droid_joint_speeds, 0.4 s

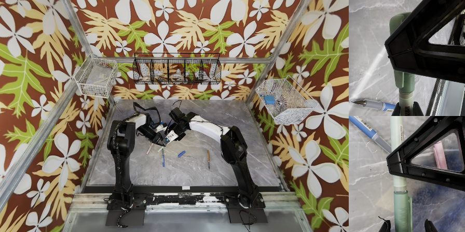R joints 43 127 107 -49 -14 -93, 346 76 91, 7 41 -91, 65 67 36, 31. L joints -9 123 84 -72 51 42, 302 124 75, -35 -72 -60, -49 -40 77, 10. Camera -119 67 884, 63 -1 -78, -1 -100 0

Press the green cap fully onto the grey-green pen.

[0.00, -0.01, 0.00, 0.00, 0.01, 0.00, 1.00, 0.00, 0.00, -0.01, 0.00, 0.00, 0.00, 1.00]
